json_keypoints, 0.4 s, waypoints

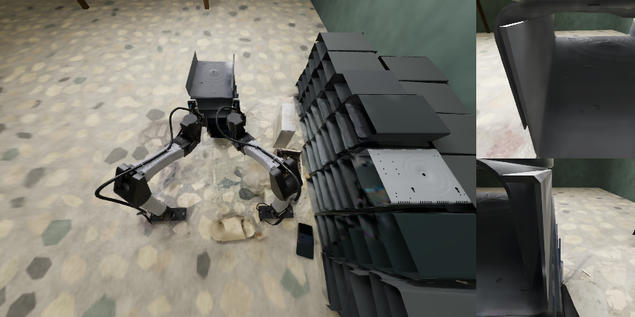R 508 -89 298, 99 -2 -14, -2 -100 0, 6. L 505 116 299, 99 4 -13, 3 -100 -2, 6. Camera -25 -86 853, 41 -1 -91, -2 -100 1
{"right": {"points": [389.5, -86.3, 314.3, 508.7, -75.6, 298.1, 508.1, -101.8, 298.1]}, "left": {"points": [386.3, 111.2, 314.5, 505.7, 102.7, 298.9, 504.8, 128.5, 299.5]}}

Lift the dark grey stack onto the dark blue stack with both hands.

{"right": {"points": [426.9, -83.8, 335.6, 547.0, -76.3, 331.1, 546.6, -96.3, 330.8]}, "left": {"points": [426.0, 115.8, 335.8, 546.2, 109.1, 332.0, 545.7, 129.1, 332.6]}}
